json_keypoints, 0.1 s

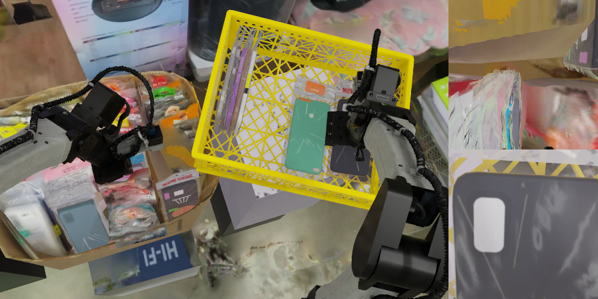R 369 -431 28, 24 -20 -95, -15 -97 17, 76. L 314 40 -12, -2 -35 -94, -95 -28 13, 22. Camera 51 -79 928, 30 -8 -95, -3 -100 8
{"right": {"points": [339.7, -406.4, 141.6, 376.0, -383.6, 19.6, 361.3, -477.5, 35.8]}, "left": {"points": [316.8, 81.9, 100.4, 294.2, 34.2, -9.4, 334.0, 45.8, -14.6]}}

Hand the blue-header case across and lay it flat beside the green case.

{"right": {"points": [339.0, -406.4, 141.8, 376.0, -377.0, 18.9, 359.0, -482.8, 36.5]}, "left": {"points": [316.8, 81.9, 100.4, 302.0, 36.5, -10.4, 326.2, 43.5, -13.6]}}
